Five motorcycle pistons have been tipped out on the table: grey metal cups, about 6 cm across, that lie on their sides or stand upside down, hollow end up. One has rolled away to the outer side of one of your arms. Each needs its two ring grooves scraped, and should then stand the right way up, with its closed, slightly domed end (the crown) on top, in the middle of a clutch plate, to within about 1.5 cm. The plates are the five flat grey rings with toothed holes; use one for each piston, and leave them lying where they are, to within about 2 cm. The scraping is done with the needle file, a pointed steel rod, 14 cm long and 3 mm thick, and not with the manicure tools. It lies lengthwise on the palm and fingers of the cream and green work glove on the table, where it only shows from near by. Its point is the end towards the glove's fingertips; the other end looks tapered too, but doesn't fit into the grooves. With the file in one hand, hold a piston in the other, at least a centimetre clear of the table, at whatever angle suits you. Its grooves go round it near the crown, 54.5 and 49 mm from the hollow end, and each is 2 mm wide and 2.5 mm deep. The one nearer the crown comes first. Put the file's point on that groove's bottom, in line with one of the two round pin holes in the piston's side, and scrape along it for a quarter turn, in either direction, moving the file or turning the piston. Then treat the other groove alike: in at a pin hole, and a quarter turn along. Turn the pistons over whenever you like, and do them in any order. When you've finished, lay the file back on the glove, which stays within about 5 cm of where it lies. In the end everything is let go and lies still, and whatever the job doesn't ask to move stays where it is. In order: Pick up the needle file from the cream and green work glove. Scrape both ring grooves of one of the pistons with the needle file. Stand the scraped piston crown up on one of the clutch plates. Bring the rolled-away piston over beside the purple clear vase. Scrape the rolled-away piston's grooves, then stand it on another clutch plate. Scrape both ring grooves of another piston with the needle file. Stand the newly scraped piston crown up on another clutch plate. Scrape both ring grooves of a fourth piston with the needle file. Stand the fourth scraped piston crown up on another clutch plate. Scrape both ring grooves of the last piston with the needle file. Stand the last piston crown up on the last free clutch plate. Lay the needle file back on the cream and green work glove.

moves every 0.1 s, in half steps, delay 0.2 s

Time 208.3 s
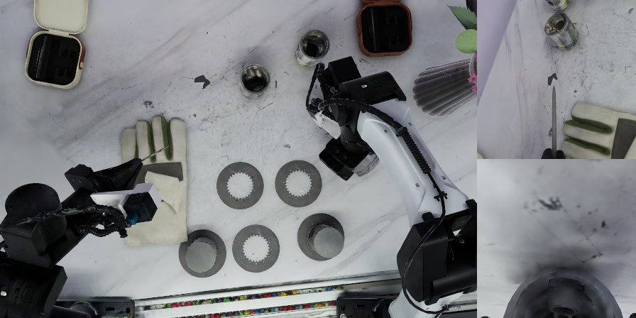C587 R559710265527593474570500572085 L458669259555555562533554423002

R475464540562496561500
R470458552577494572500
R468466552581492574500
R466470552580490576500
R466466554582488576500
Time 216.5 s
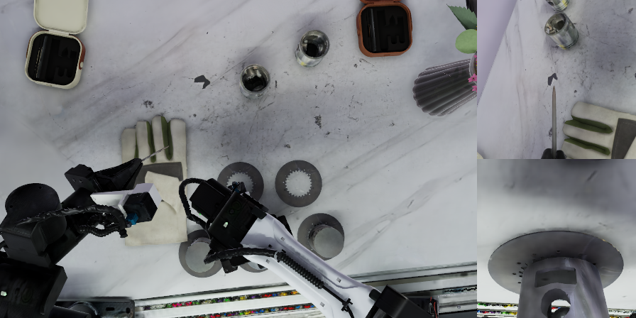C587 R509708218513592464594499533085 L458669259555555562533554423002

hold
hold
hold
hold
R509462493496498496500
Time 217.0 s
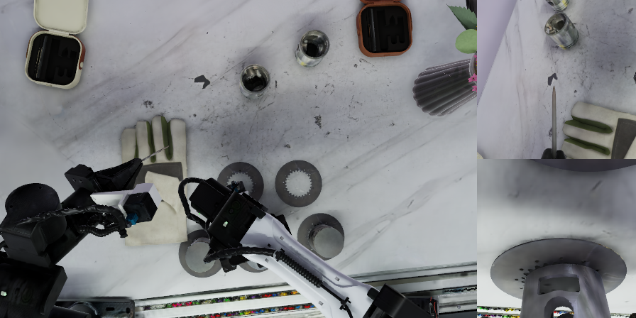C587 R508708218513592464594500533085 L458669259555555562533554423002

R517426489495496492500
R508392523507494511500
R498370558524492530500
R509392619550492554500
R519422666573492570500
R538450689587494569500
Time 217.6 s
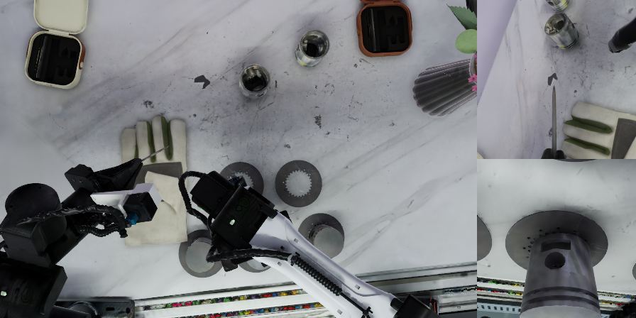C587 R508694225503595470594508533085 L458669259555555562533554423002

R541464700598496562500
R535456705608498552500
R532444713617500547500
R536426715626506538500
R543410720632512532500
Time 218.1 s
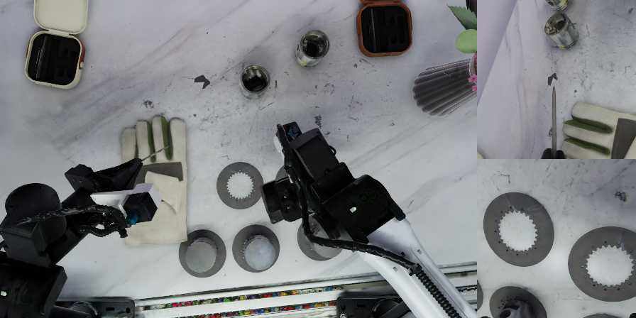C587 R523691255469594517591524535085 L458669259555555562533554423002

R550404710633518522500
R557396705633524514500
R551408676618524507500
R545424652600524502500
R534448609570518499500
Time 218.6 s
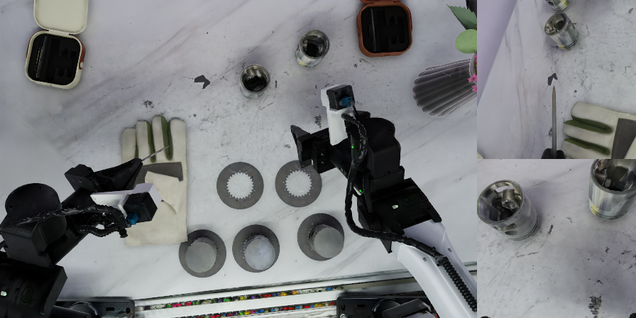C587 R536691287466563570593511535085 L458669259555555562533554423002

R524460576550514498500
R512450549538508499500
R507448535530506500500
R504450526524504502500
R504454522522504502500
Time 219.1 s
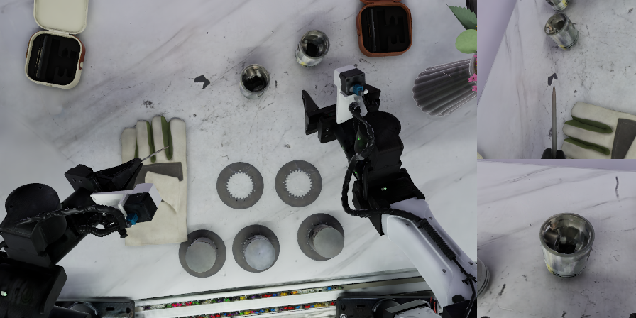C587 R540693298472548583595502531085 L458669259555555562533554423002

R504458520520504502500
R505460518518504501500
R503464516516504501500
R503472512512504501500
R501478508508502503500
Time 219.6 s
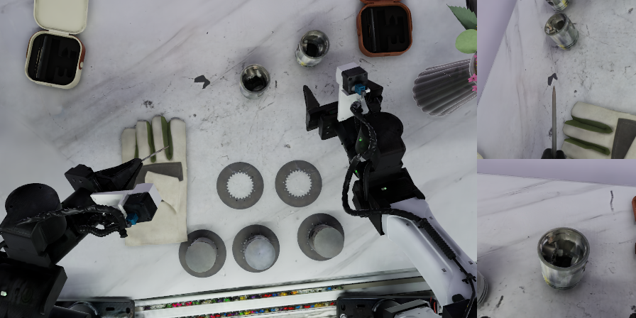C587 R540690300473544586595500530085 L458669259555555562533554423002

R500486504
R498490502
R498492502
R498494500
R498494500
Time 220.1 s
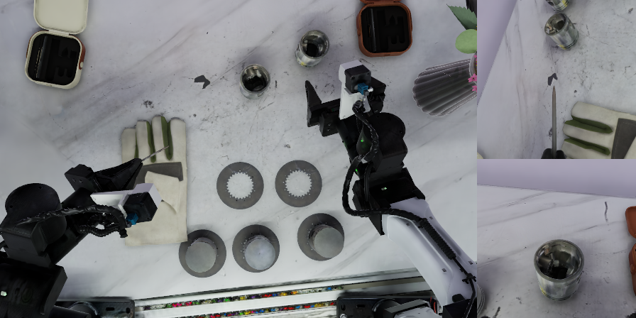C587 R541688301474541588596500529085 L458669259555555562533554423002

R498494500
R498494500
R500494500
R498494500
R498496500
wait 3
R494510520502500500500
R489520539504500500500
R483548565
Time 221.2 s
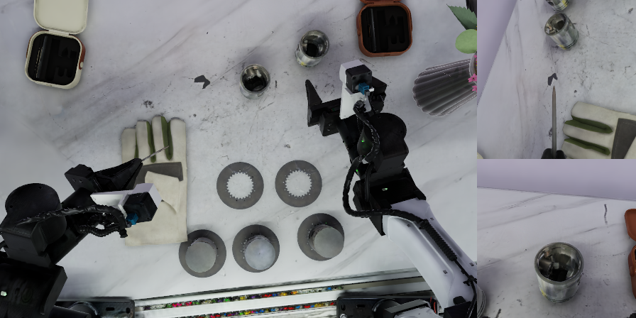C587 R540687301474540588596500529085 L458669259555555562533554423002

R480578579
R480592581
R480588579500500500500
R483564559
R489546543502500500500
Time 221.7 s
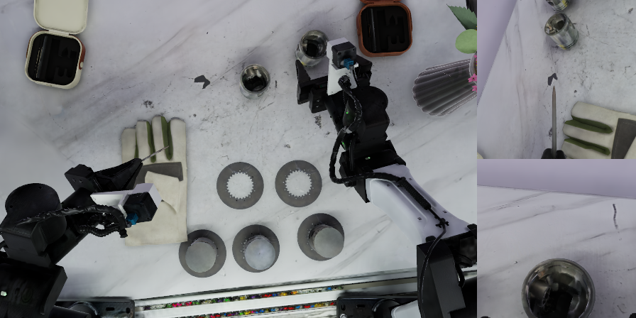C587 R537699316474541588596500528085 L458669259555555562533554423002

R494532524
R495528516
R498528506
R500528502
R500528500
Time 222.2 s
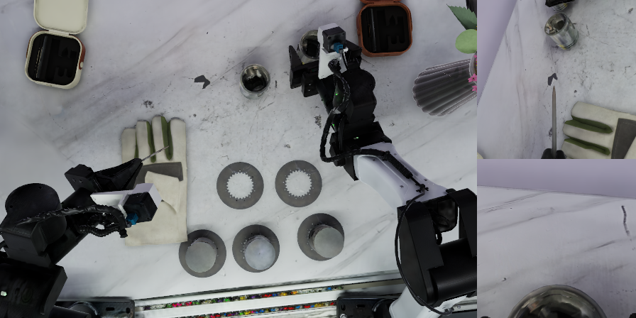C587 R535703322474539588596500528085 L458669259555555562533554423002

R500526500
R500526500
R500526500
R500524498
R500514498
hold
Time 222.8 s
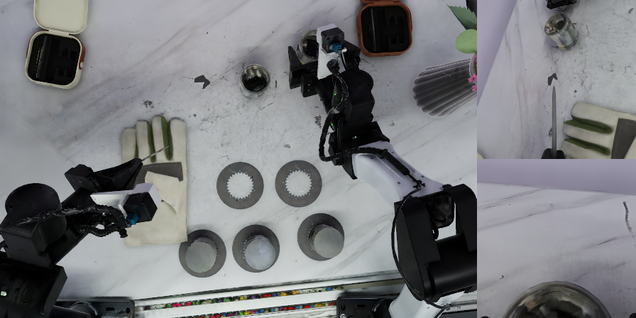C587 R535706322474540588596500528085 L458669259555555562533554423002

hold
hold
R500504498
R500504498
R500504498
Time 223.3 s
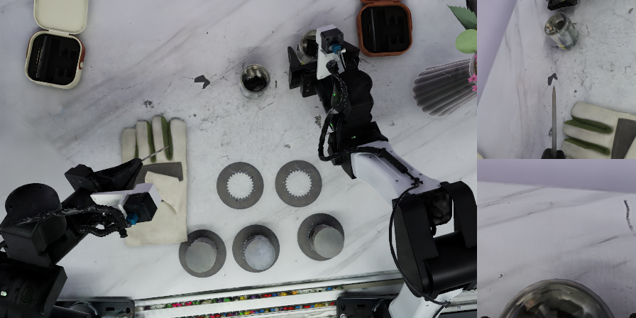C587 R535705322474539588596500528085 L458669259555555562533554423002

R500504498
R500504498
R500504498
R500504498
R500504498
R500504498
R500504498
R500504498
R500504498
R500504498
R500504498
R500504498498500498460
R500502498498500500460
R500502498498500500460
R500502498498500500460
R500502498498500500460
R500502498498500500460
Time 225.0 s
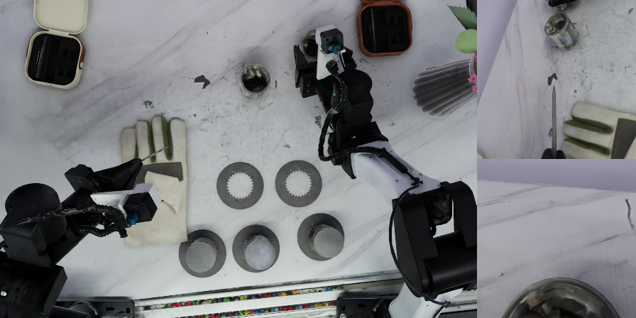C587 R535706322474540588596500529058 L458669259555555562533554423002

R512480495492508497490
R525458492488518497490
R542440445486550499490
R555424404492582503490
R540416367510592503490
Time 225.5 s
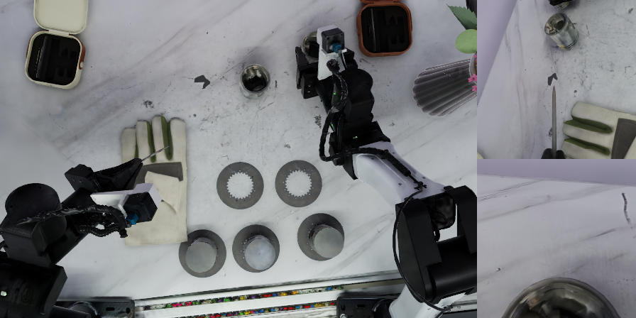C587 R538706319481547586598499522058 L458669259555555562533554423002

R523412355526592504490
R515438383534576505490
R515462409534560505490
R515486455526538504490
R511494485520522506490
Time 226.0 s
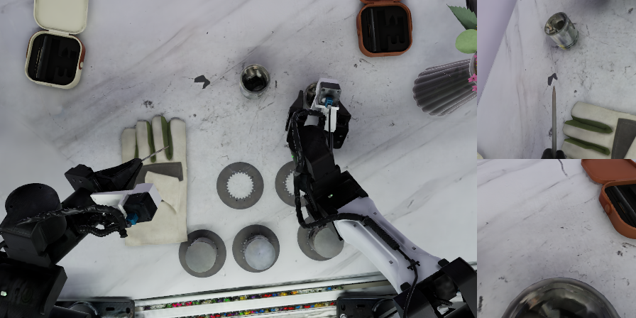C587 R537702291518547586598494483058 L458669259555555562533554423002

R507484509519514507490
R501478514519510509490
R501468512519508509490
R499464512519508509490
R501466512517508507490
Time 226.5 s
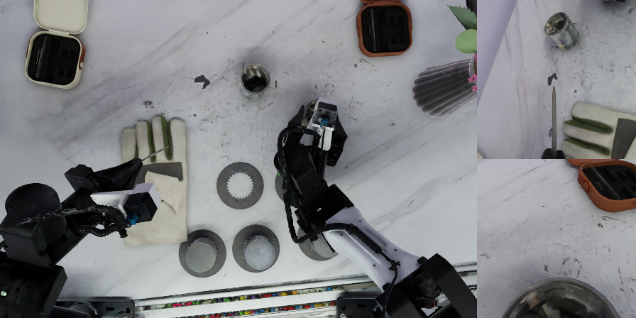C587 R539705288524546586597493477058 L458669259555555562533554423002

R501466512517508507490
R499470510515508507490
R497476508512504505490
R498484504508502503490
R496490504
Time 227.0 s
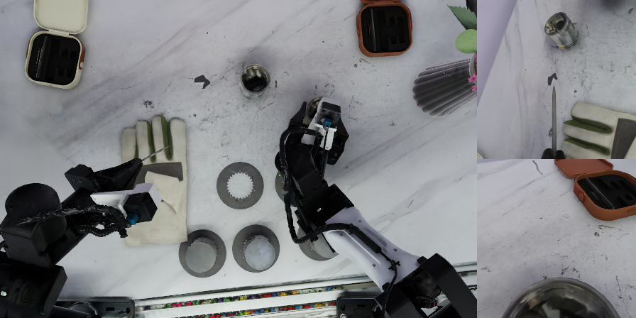C587 R539702289526541588596497473058 L458669259555555562533554423002

R498494502
hold
hold
R498506502
R496512502502500502490
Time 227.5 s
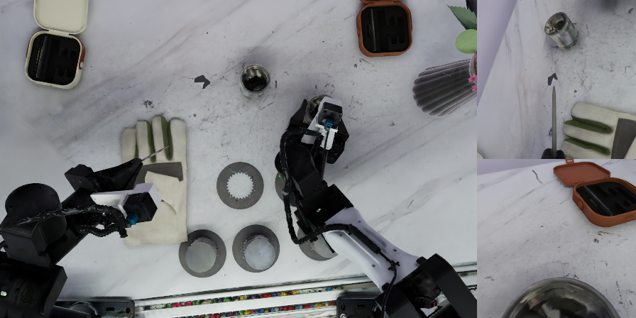C587 R539701289526539588596498473058 L458669259555555562533554423002

R496520502
R498530500498500500490
R502536496
R504532494494500498490
R504524496
R502520496
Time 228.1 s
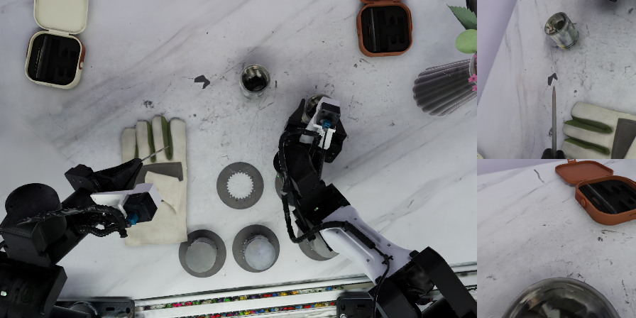C587 R538703290525539589596499473058 L458669259555555562533554423002

R502518496496500500536
R502518496496500498536
R502520496496500498530
R502524494494498498500
R502526494492498497500
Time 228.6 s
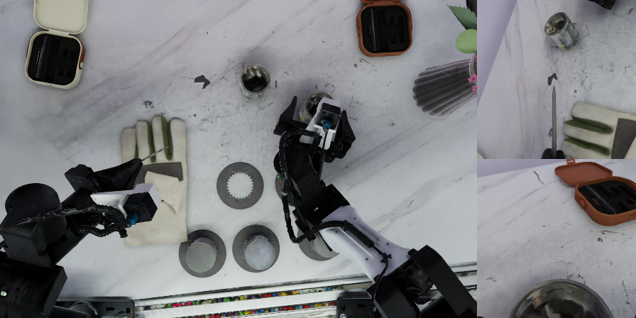C587 R538702290526537589596500472093 L458669259555555562533554423002

R502522494492498497500
R502516494494498498500
R482504501496474500500
R463496507500450500500
R457490507504428500500
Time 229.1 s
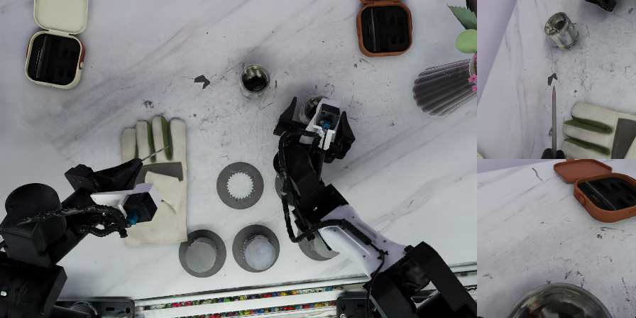C587 R538705289524539589597499474093 L458669259555555562533554423002

R455474509508416503500
R460466505510412505500
R454456502512408505500
R452456496514408507500
R455462491512406507500
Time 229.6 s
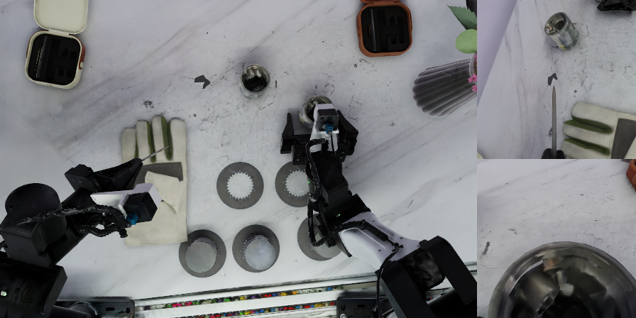C587 R537711287488546588599498515093 L458669259555555562533554423002

R459468483510406507500
R461470479510406507500
R466472477510408507500
R467472481510410507500
R475476486508424507500
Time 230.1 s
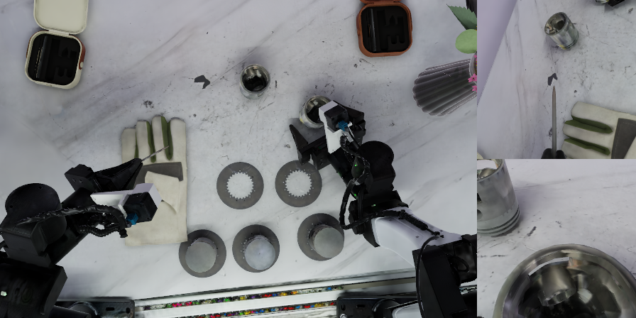C587 R536710286448545573582503557093 L458669259555555562533554423002

R483486487504436504500
R489492489502454502500
R494492498502468502500
R494492498502480502500
R496492498502486504500
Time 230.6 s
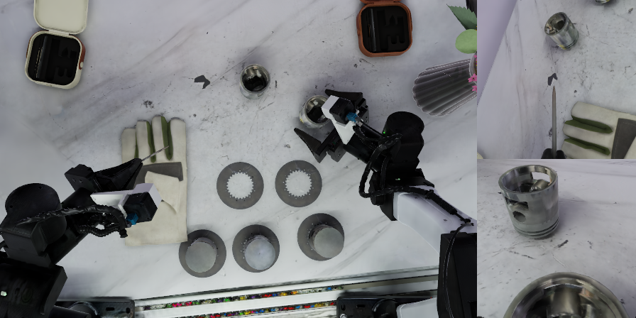C587 R535707287427541555560501580093 L458669259555555562533554423002

R496492496502490504500
R498492498502490504500
R498490500502492504500
R498490500502492502500
R498490502504494502500
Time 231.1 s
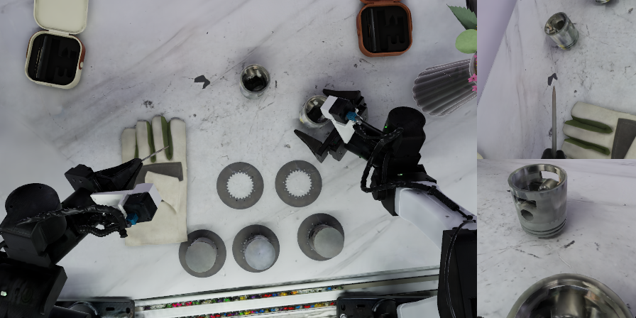C587 R534707287425541552557502582093 L458669259555555562533554423002

R498494500
R500496500
hold
hold
hold
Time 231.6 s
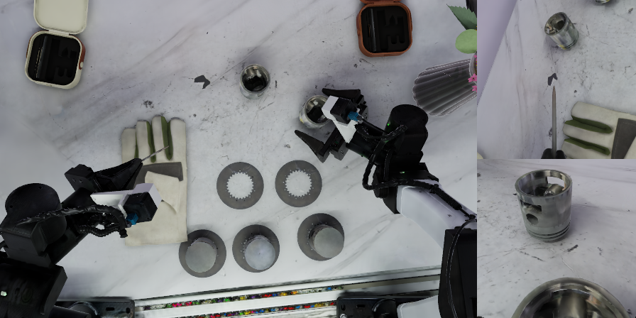C587 R534706287423539550555501584093 L458669259555555562533554423002

hold
hold
R500500500500502500460
R500500500500502500460
R500500500500502500460
R500502500498500500460
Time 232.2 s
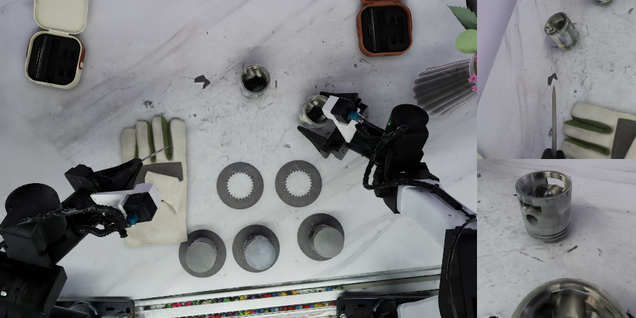C587 R534706287423539550555501584059 L458669259555555562533554423002

R500502500498500500460
R500500500498500500460
R499484488486500501490
R498468476474500502490
R476434450451496514490
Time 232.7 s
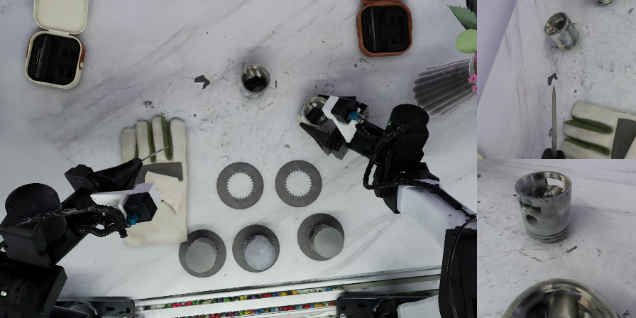C587 R534706287423540550555501584059 L458669259555555562533554423002

R451402432436492525490
R426378424427488533490 L527494508516526501499
R404374412421482538490 L555490514530550504499
R408394413427480535490 L587502523544574505499
R422412422436482527490 L604508526552588506499
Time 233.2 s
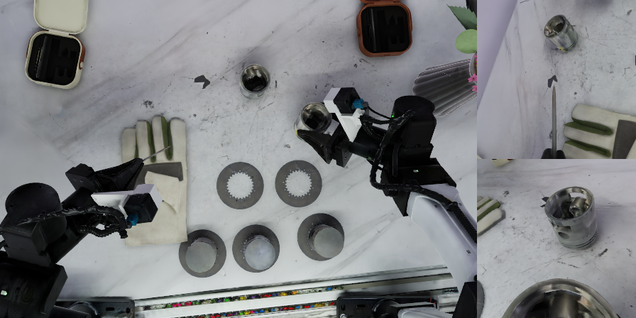C587 R527691279418546534551535579059 L461670260560553560527557422002

R444428444456486521490 L610510532556590502499
R457432465477488516490 L610506534558588496499
R472442476491492513490 L602500536549568494499
R481448485499492512490 L594502531539550493499
R485452487503492510490 L575500516525532494499
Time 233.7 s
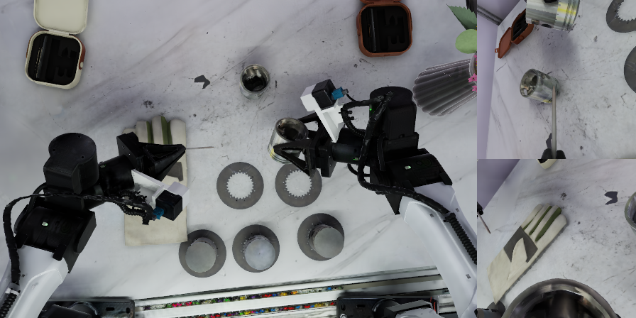C587 R517683271412545516543560567059 L478679267582546535489572431002

R487454489507492511490 L558500506512518495499
R487454491509492511490 L534496503506510496499
R487454491509492511490 L520494504504506498499
R488458493509494509490 L510494507
R490470495506496506490 L508496507
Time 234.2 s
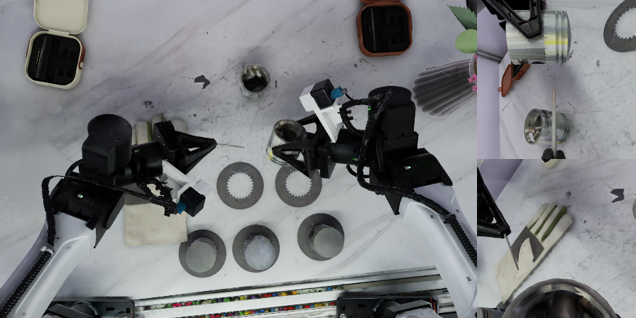C587 R516681270411544514541562567059 L488681269587542527482577439002

R494486498 L508498505
L508498505
L506500502
R502504504 L504500498
R502504504 L502500498
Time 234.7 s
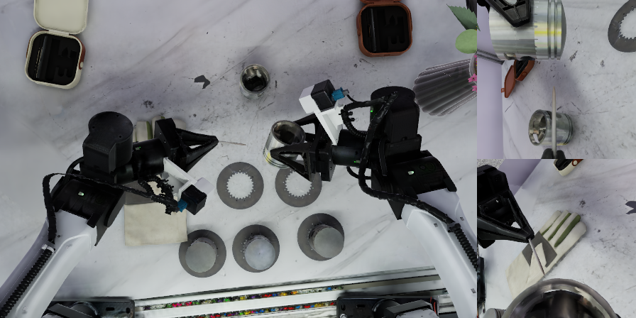C587 R515677269409540513538562569059 L488680270587542528482578440002

R502504502 L502500496
R502502502
R502504502
R502504502
R502504502
R502504502
R502504502
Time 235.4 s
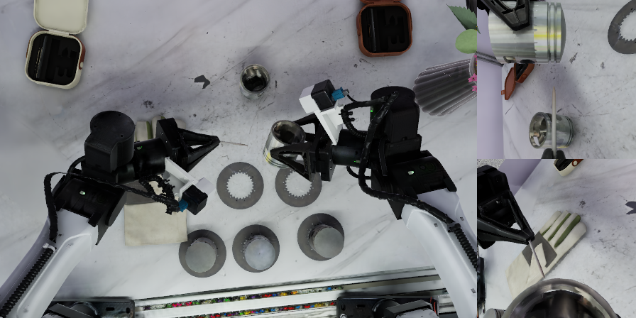C587 R515676269409540514538561569059 L489680269587541527482578440002

R502504502
R502504502
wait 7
L509506509502498498499
R500502500500498498490 L521508520
L530514522
L536514525
L530504522504494498499
L527498518504494498499
L517492513504494498499
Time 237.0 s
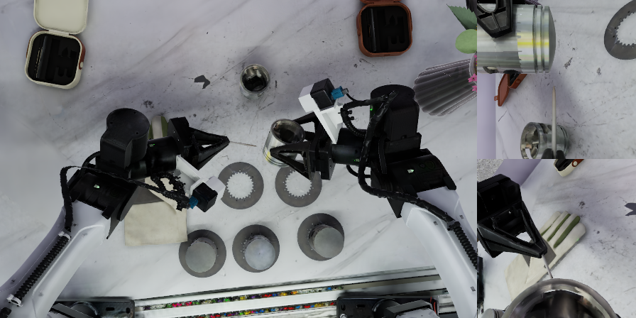C587 R515677270410540513537561570059 L494685270588542524480577439002

L509490511504494498499
L503492510504494498499
L499492512504492498499
L499492512502492498499
L499494512502494500499
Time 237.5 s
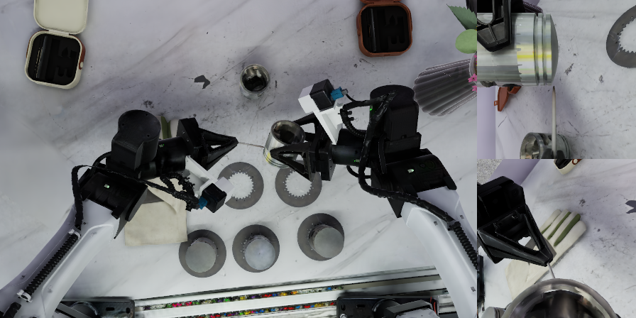C587 R515677269410541513538561570059 L497684270588541524480577440002

L499496510502494500499
L499496510502494500499
L499494510
L500494506
L500496504
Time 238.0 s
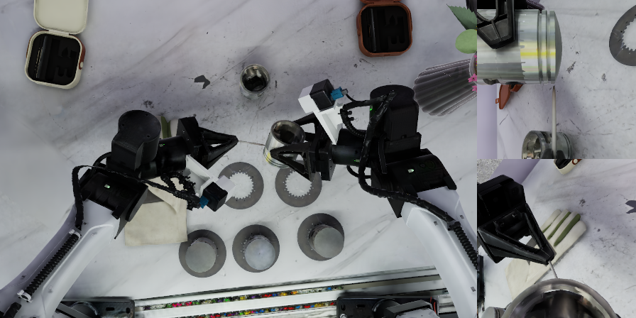C587 R515677269410541513538561570059 L497684270587541525481577440002

L500496502
L500496500
hold
hold
hold
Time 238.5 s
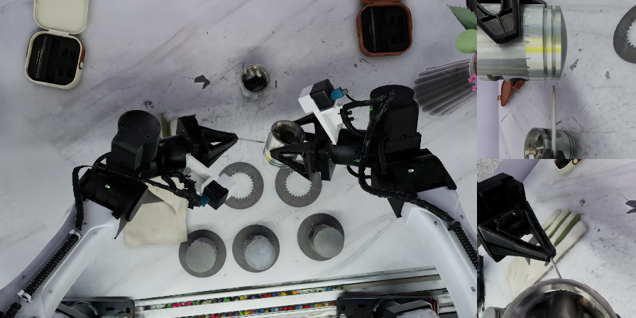C587 R515677269410541513538561570059 L497684271587541527482578440002

L500496498498502498499
L502496494496502496499
L503494492492502495499
L505494490492504493499
L505494486494506494499
L505494486506512496499
L505494488516514501499
L503496488516514501499
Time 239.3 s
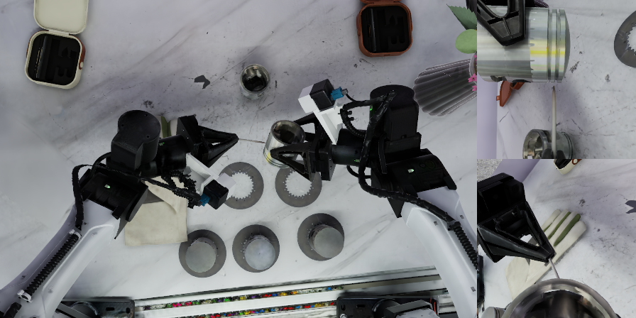C587 R515677269410541513538561570059 L497683271588540526483577438002

L503496488512512501499
L503496488490504495499
L503496488473496490499
L503498490479498492499
L503498492492502495499
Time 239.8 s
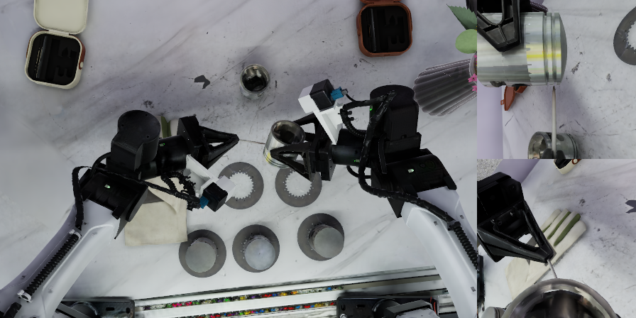C587 R515677269410541513538561570059 L497683271588540525482578440002

L503498492
L503498492
L503498492
L503498492
L503498492
L503498492
L503498492
L501498492
L501498492
L503498492
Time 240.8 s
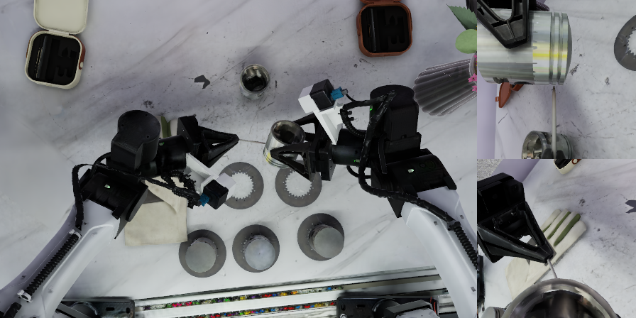C587 R515677269410541513538561570059 L497683271588540525484576437002

L502500494
L502500494
L502500494
L502500494
L502500494
L502500494
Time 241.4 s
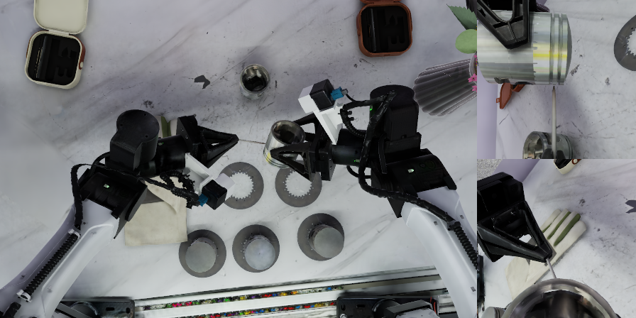C587 R515677269410541513538561570059 L497683270589539525484576437002

L502500494
L502500494
L502500494
L502500496
L502500496
L502500496
L502500496
L502500496
L502500496
L502500496520510506499
L502500496539520511499
L502500494537518509499
L502500494526512506499
L502500494504504502499
L502500498490496499499
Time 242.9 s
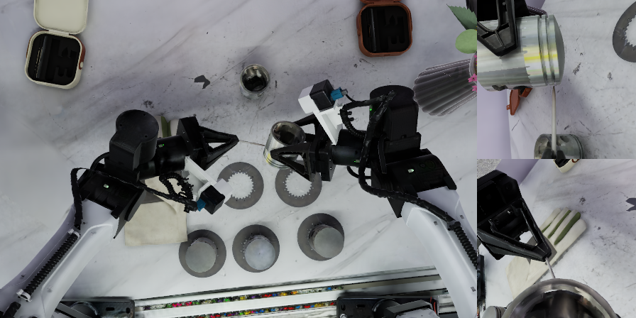C587 R515677269410541512538562569059 L497683270589538523477584450002

L500502500488494499499
L500504502492494501499
L500502502494496502499
L500502502496496502499
L500502502496496502499
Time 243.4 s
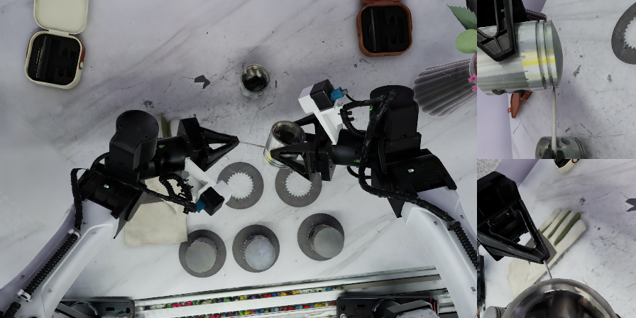C587 R515677269410541512538562569059 L497683270589538523478583449002

L500502502496496502499
L500504502496496502499
hold
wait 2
R498502498500500502490 L495502510490484501499
R498502494498500502490 L491502517484472503499
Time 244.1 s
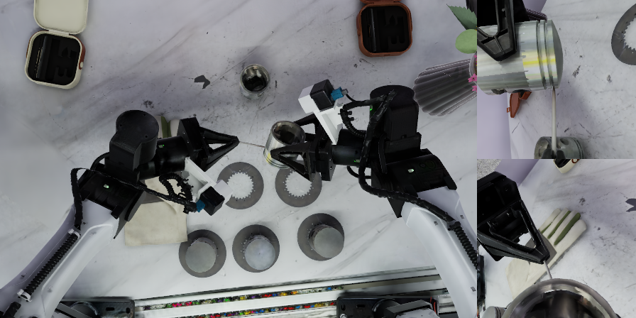C587 R515677269410541513538562569059 L497683270589538523478583448002

R500506496496502500490 L491500515488474503499
R502510496494506496490 L493500512494480506499
R504512496493510491490 L493500508499482508499
R506516496491516487490 L492500505501482510499
R506516494491520483490 L492496501503480512499
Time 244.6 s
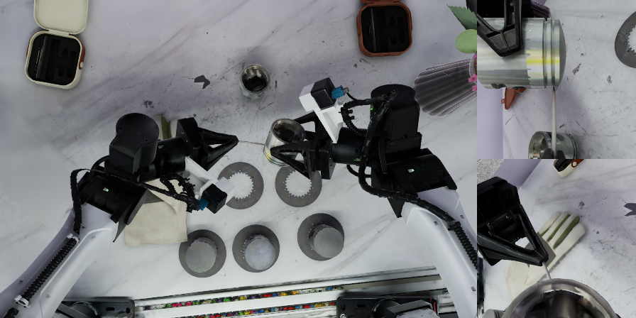C587 R515676270410541514539561569059 L497682270588540527482579441002

R507514492492524479490 L490494501505478514499
R503512492492524479490 L490496503505476514499
R501510488490524479490 L488498505505476514499
R501512484487524481490 L485504511505472516499
R502512480487524481490 L477510518504466520499
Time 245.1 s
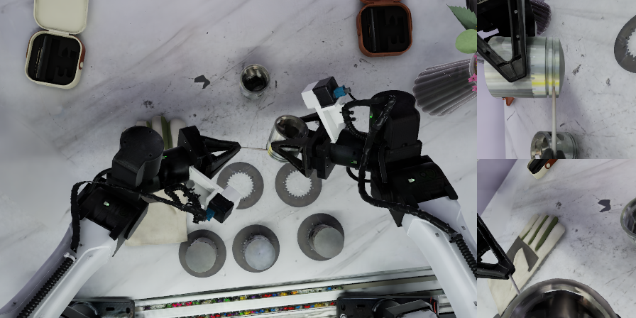C587 R516678273418550526554557562059 L499679265586541529482579442002

R509514483485526481490 L468516528504462522499
R513516485486526479490 L462516531504460522499
R515520485484528479490 L462518531502458524499
R517522481482528477490 L462518531504458524499
R517520481482528477490 L463512533506458523499
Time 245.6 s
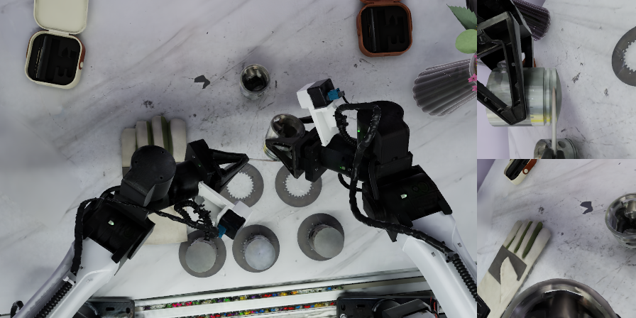C587 R515677273427558536567552554059 L501677261583545533480579442002

R517516481484528477490 L461508535508458523499
R517510483486528477490 L461508535508456523499
R517504485488528477490 L461506535508456523499
R519502487488528477490 L461504537508456521499
R521502490488528477490 L461502539510456521499
